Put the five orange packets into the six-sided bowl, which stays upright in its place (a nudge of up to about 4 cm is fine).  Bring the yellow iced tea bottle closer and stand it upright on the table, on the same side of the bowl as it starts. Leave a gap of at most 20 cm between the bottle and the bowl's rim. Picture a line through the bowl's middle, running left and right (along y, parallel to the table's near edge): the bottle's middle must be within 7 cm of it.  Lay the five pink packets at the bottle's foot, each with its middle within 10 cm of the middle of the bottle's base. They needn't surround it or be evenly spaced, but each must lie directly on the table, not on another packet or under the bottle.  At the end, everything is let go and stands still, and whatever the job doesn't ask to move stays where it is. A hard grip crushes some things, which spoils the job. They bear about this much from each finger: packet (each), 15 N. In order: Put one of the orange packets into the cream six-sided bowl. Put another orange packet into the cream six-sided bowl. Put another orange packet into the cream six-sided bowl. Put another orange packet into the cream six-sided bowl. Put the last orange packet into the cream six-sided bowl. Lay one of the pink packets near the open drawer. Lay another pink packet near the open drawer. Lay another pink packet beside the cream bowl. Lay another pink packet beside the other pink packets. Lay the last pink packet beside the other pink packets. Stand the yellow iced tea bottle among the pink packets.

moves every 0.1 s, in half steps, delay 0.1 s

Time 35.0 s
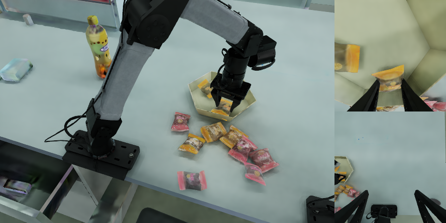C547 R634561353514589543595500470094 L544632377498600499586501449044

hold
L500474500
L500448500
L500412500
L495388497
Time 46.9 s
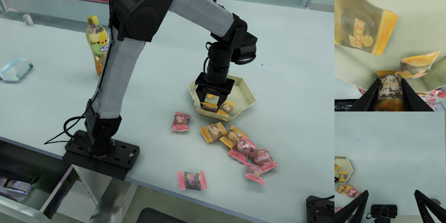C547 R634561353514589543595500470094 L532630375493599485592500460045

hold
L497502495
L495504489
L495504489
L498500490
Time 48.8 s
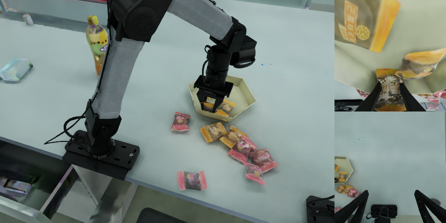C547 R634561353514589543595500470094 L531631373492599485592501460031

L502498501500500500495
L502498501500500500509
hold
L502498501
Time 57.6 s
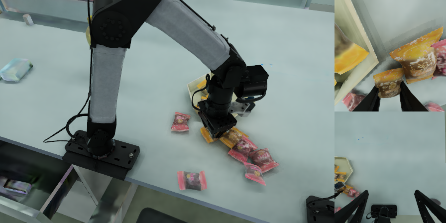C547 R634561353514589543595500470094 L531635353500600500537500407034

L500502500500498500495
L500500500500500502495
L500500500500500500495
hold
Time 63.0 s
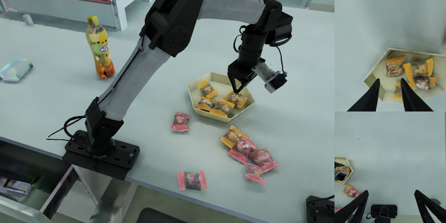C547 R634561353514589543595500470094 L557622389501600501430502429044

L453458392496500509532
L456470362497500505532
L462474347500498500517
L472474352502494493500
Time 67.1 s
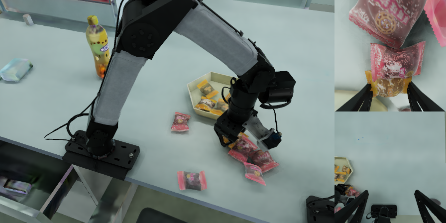C547 R634561353514589543595500470094 L544635350499600500430499428063

L504498501501500498495
L504498501501500498495
L502498501502500500495
L500498502502500500495
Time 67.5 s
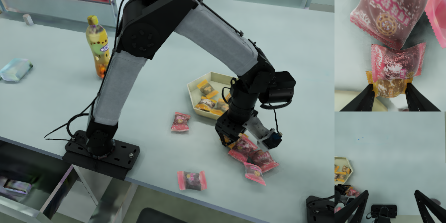C547 R634561353514589543595500470094 L545636350499600500430499428056

L500498502500500500495
hold
hold
hold
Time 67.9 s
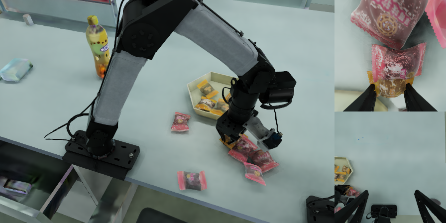C547 R634561353514589543595500470094 L545635350499600500430500428050

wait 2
L500498500500500500495
L500498500500500500495
L498500500500502500495
L498500500
hold
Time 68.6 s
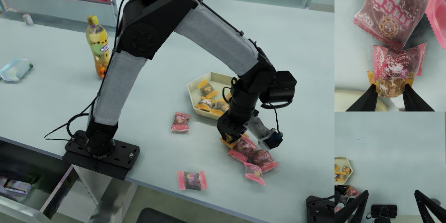C547 R634561353514589543595500470094 L545635350499600500430500428046

hold
hold
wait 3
L498474499
L498448499
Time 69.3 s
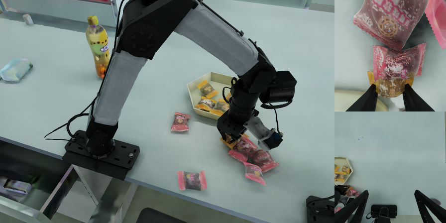C547 R634561353514589543595500470094 L545635350499600500430500429046

L500402500
L502366501
L499370515501488498500
L488398528500478500500
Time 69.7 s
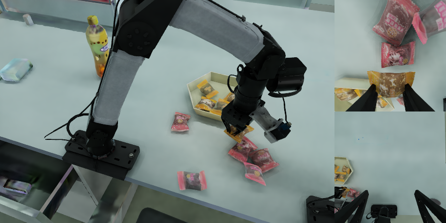C547 R634561353514589543595500470094 L547623350500600501430501429046

L477446576499444506500
L475478626498410509500
L483490667497380505500
L491502681497364505500
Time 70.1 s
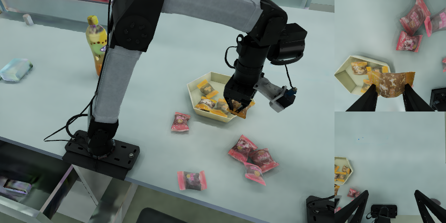C547 R634561353514589543595500470094 L546613363501600501452501412046

L493510675497362505500
L495510666497364505500
L495528623497390503500
L492546586497414505500
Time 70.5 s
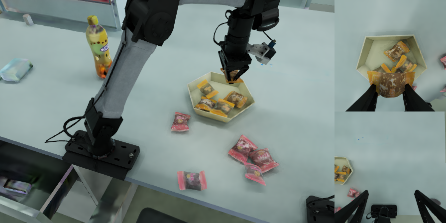C547 R634561353514589543595500470094 L547613394501600502517501402046

L491574537495448505500
L501590514497470503500
L505590505500484500500
L507586504501490498500
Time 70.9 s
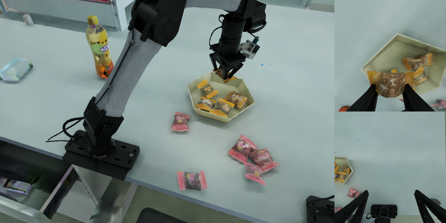C547 R634561353514589543595500470094 L544622401498600499543500410046

L512564507501492498500
L515544509503494495500
L512526507503496497500
L507520504
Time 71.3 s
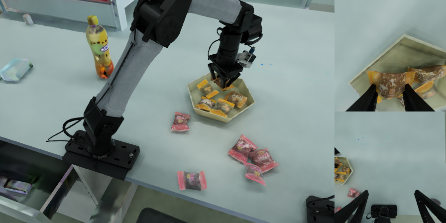C547 R634561353514589543595500470094 L544630401498600500545501410046

L502516501
L500516500
L500516500
L500516500
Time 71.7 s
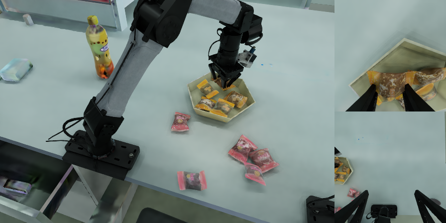C547 R634561353514589543595500470094 L545630402500600501545501411046

L500516498
L498514499
L498508499
hold
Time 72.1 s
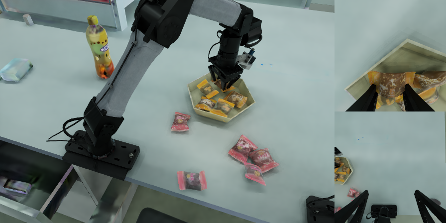C547 R634561353514589543595500470094 L545632402499600500546501411046

hold
hold
L500500500500500500514
L500500500500500500514
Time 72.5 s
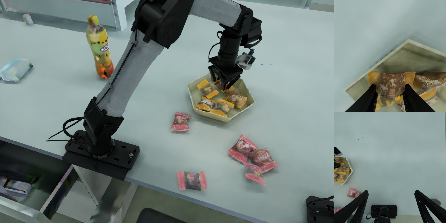C547 R634561353514589543595500470094 L545632402499600500546501411048

L500498500500500500509
hold
hold
hold
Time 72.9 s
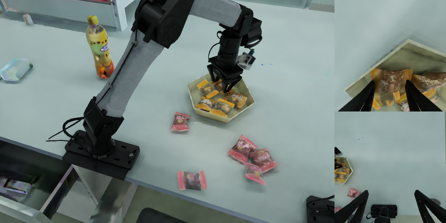C547 R634561353514589543595500470094 L545632402499600500546501411059

L500470500
L500442500
L501400498
L501368498500498498500
L499386463500488498500
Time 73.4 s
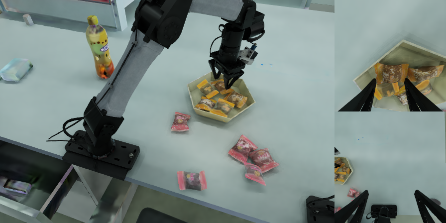C547 R634561353514589543595500470094 L546625402499600500546501411059

L495416427496480501500
L492452368495464505500
L502462333499450502500
L510464314501438498500
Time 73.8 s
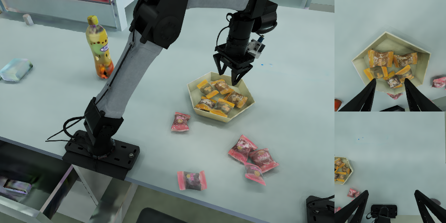C547 R634561353514589543595500470094 L547617390496600499554501416059

L521462318506428490500
L528466326507422488500
L527472331505416488500
L527476331504416491500
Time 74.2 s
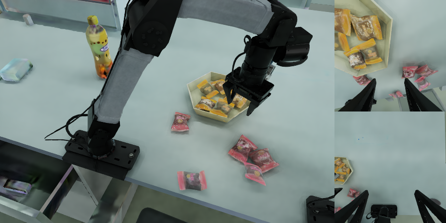C547 R634561353514589543595500470094 L549615357495600499573504432059

L522478328502414491500
L518498347502420491500
L521518367502426491500
L520538421501444494500
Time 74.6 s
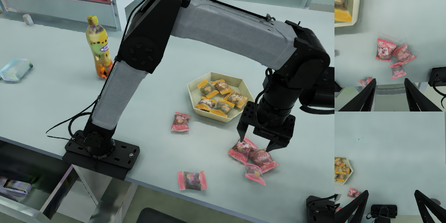C547 R634561353514589543595500470094 L552615327497600500591503458059

L518552463499458496500
L512540497500472498500
L507526504501482498500
L507510504501490498500
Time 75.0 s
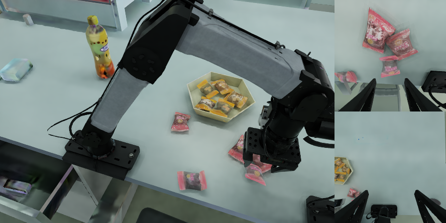C547 R634561353514589543595500470094 L553622319498600500597502475059

L503504505
L499502506
L498504507
L498504507
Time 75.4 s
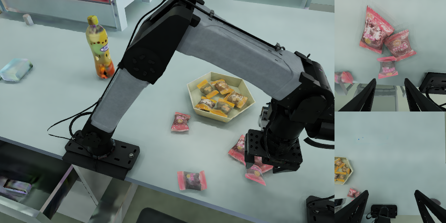C547 R634561353514589543595500470094 L554623318499600500598500478059

L498502507
L498502507
L498502507
L498502507
L499500506
L499500504
hold
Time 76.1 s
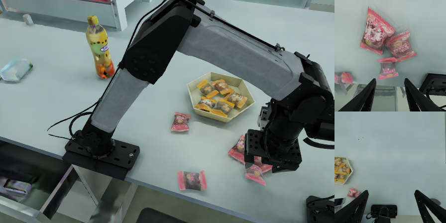C547 R634561353514589543595500470094 L554623319499600500598501479059

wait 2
L498510500
L499524502498498500500
L499544502498498500495
L501558504498496499495
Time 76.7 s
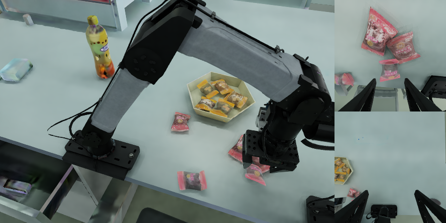C547 R634561353514589543595500470094 L553625320497600501598503479058

L508556500497496497495
L514548497498498492495
L519530493498498490495
L517516494498500490495
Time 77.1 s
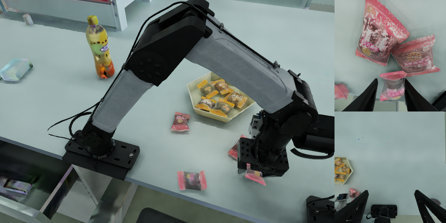C547 R634561353514589543595500470094 L552634321495600501598505481051

L515508494498500492495
L511504495497500495495
L507504494497500497495
L507502494498500499495
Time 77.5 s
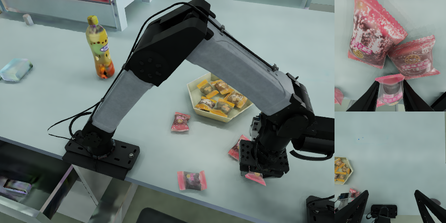C547 R634561353514589543595500470094 L553635321498600501598502481044

L505502495498500499495
L505502495498500499495
L505500495498500499495
L503498495498500499495
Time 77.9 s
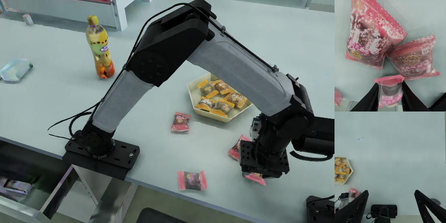C547 R634561353514589543595500470094 L553635321498600501598502481037

L501498496498500499495
L501498498500500498495
L500500498500500500495
L500500498500500500495
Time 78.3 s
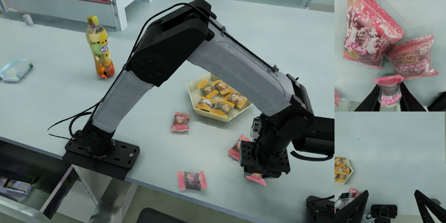C547 R634561353514589543595500470094 L554635320499600500598501481031

L500498498500500500495
hold
hold
L498500500500500500509
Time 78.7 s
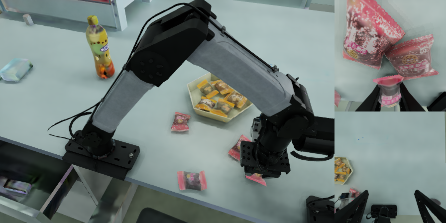C547 R634561353514589543595500470094 L554635320499600500598501481030

L498500500
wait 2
L500474500
L498448500
L497406505
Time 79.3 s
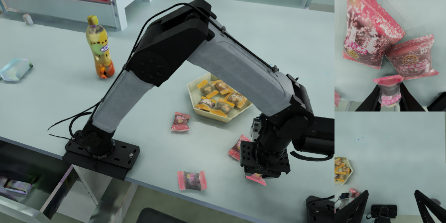C547 R634561353514589543595500470094 L553635320498600500598502481030

L498368509500502498500
L477368543499508496500
L453384577499514496500
L419426625500522500500
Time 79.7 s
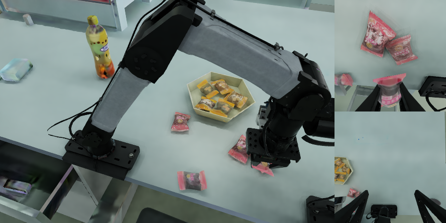C547 R634561353514589543595500470094 L554621322500600500598500480030

L405462649501530504500
L400482656503538503500
L410484654501544498500
L418482652501546494500
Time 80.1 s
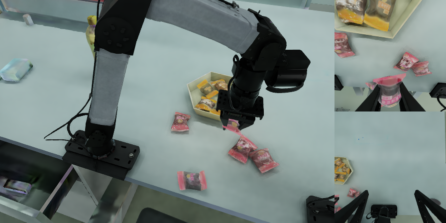C547 R634561353514589543595500470094 L538616346495600499596504474030

L424480652502550491500
L424482652502550491500
L422484653502552491500
L420486653504554493500
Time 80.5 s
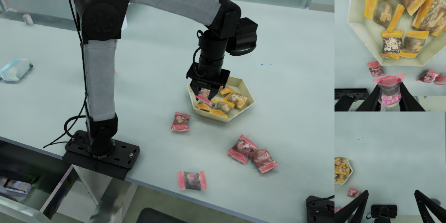C547 R634561353514589543595500470094 L523616372496600498592503461030

L420484653504554493500
L420484653504556493500
L426484660504556493500
L432512644505552497500
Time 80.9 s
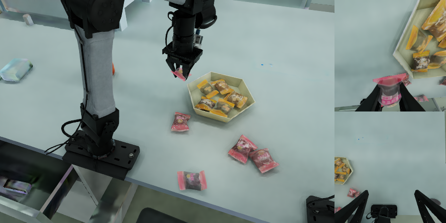C547 R634561353514589543595500470094 L510615394498600497586500449030

L439536622504548499500
L463564577502540500500
L487578555505530497500
L504574534509522496500
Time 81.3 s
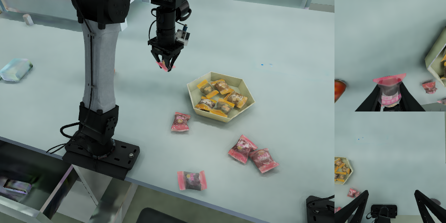C547 R634561353514589543595500470094 L497622414498600496576499435030

L508570523507514496500
L512546522509510496500
L510528524509506496500
L509512518509506496500
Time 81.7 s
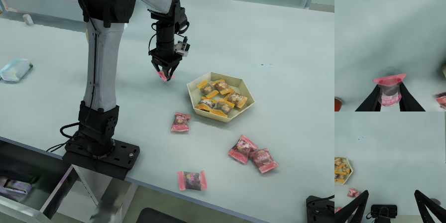C547 R634561353514589543595500470094 L497633415498600496572499431030

L506506517507504496500
L505504511504504499500
L504502509
L504502509
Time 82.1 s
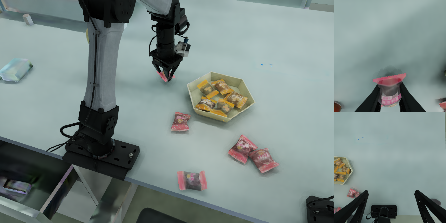C547 R634561353514589543595500470094 L498634416499600498572499430030

L502500510
L502500510
L504498507
L504496507
L504496507
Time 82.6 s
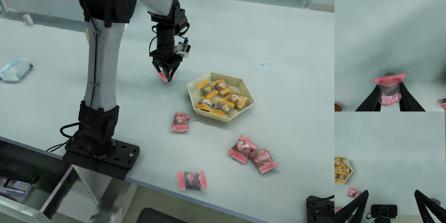C547 R634561353514589543595500470094 L498634417499600498571499429030

L501496506
L501498504
hold
hold
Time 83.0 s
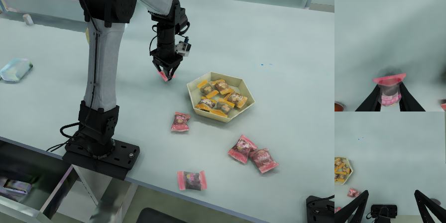C547 R634561353514589543595500470094 L498634417499600499571500429030

L500500500500500500514
L500500500500500500514
L500500500500500500509
hold
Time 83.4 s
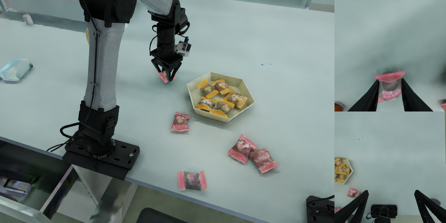C547 R634561353514589543595500470094 L498634417499600499571500429043

hold
hold
L500472500
L500442500
L501402494
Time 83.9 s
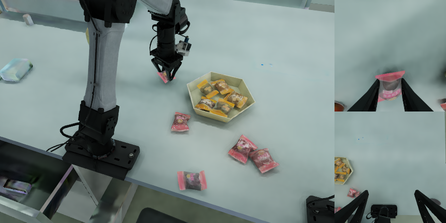C547 R634561353514589543595500470094 L498633418499600499571500429043

L498372484500502500500
L500386440498510500500
L501412403498518500500
L507452352495530503515
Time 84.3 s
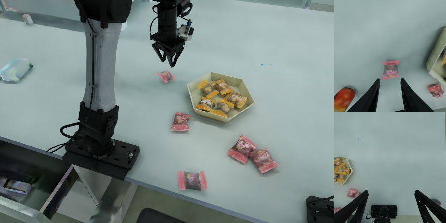C547 R634561353514589543595500470094 L500618418501600502569501428043

L509480327493534504515
L512492322495536503509
L514492330498534500500
L517492335500532498500
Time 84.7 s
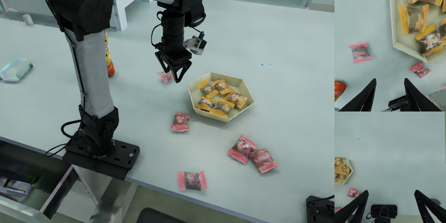C547 R634561353514589543595500470094 L503614395499600499554500416058

L516494338500530498500
L514496338500528498500
L512498339500526500500
L510498339498522500500
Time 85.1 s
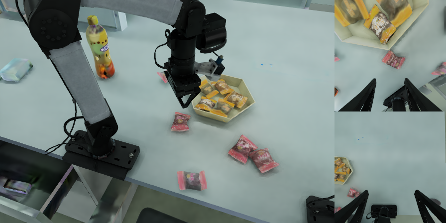C547 R634561353514589543595500470094 L509613364500600500528500404059

L509498341499520502500
L505502344499520502500
L506504346499518502500
L508526364499514502500
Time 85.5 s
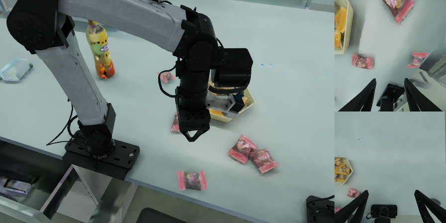C547 R634561353514589543595500470094 L513613336500600500505500400059

L515546383500510500500
L513556427
L511558460499494496500
L506546490497490497500
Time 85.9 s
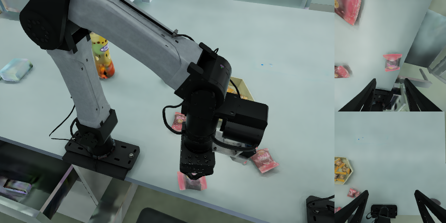C547 R634561353514589543595500470094 L514620318498600501493501400059

L501534498498492499500
L500518500500494498500
L496510499
L492508502
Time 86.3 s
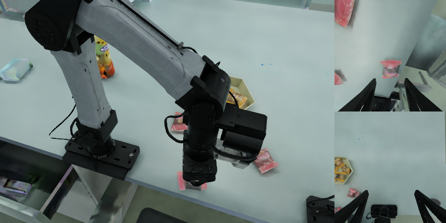C547 R634561353514589543595500470094 L516624317500600500495500400059

L488508503
L489508505
L487508505
L489506505
